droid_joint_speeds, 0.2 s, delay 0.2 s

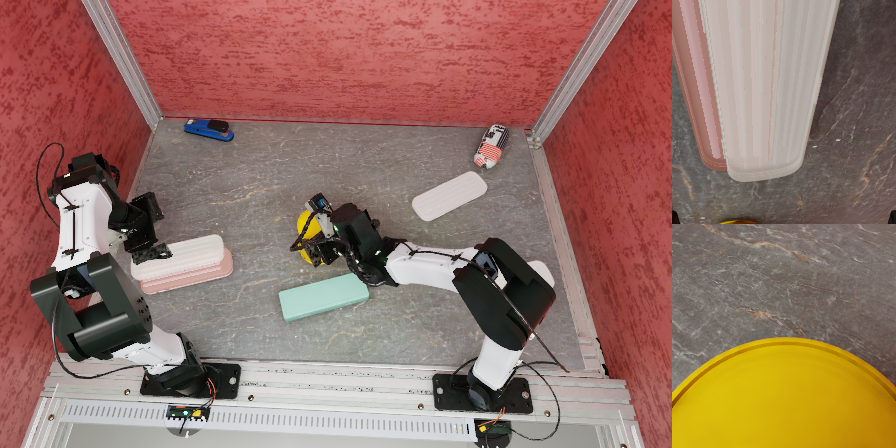R joints 49 103 54 14 3 1, 327 56 88, 57 59 -58, 72 -69 0, 93. L joints 28 86 71 -69 17 -83, 271 390 135, 21 -21 -95, 92 38 12, 94. Camera -139 2 916, 51 1 -86, 4 -100 1

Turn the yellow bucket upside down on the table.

[0.00, -0.01, -0.01, 0.00, 0.00, 0.00, 0.12, 0.00, 0.00, 0.00, -0.01, 0.01, 0.00, 0.00]
